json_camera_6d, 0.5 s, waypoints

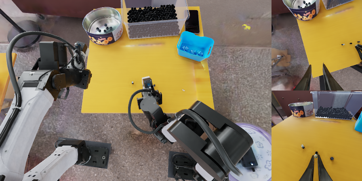R 41 -14 718, -19 -70 69, 97 -23 4, 7. L -191 -61 625, 18 -17 97, 95 27 -13, 26. Camera 713, -4 -33 -94
{"right": {"position": [0.041, -0.014, 0.718], "rotation": [-0.134, -0.679, -0.722, 0.972, -0.232, 0.038], "gripper": 0.007}, "left": {"position": [-0.191, -0.061, 0.625], "rotation": [0.239, -0.948, -0.209, 0.955, 0.269, -0.129], "gripper": 0.026}}

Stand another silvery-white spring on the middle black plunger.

{"right": {"position": [0.039, -0.023, 0.729], "rotation": [-0.126, -0.682, -0.720, 0.975, -0.218, 0.036], "gripper": 0.003}, "left": {"position": [-0.191, -0.061, 0.625], "rotation": [0.238, -0.948, -0.210, 0.955, 0.268, -0.128], "gripper": 0.026}}
